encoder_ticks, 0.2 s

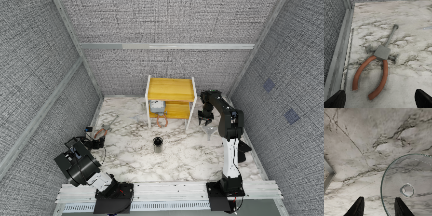R joints 6 133 117 -87 -5 17, 397 -249 80, -22 5 -97, -21 -98 0, 40. L joints 49 89 28 17 44 34, 302 472 73, 86 -7 -50, -7 -100 1, 92. Camera -135 58 882, 65 -2 -76, -1 -100 1
2112,3565,3383,1063,1993,2246,40,2602,3059,2361,2246,2544,2430,92

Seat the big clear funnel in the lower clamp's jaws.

2111,3562,3344,1086,1989,2249,40,2602,3059,2361,2246,2544,2430,92
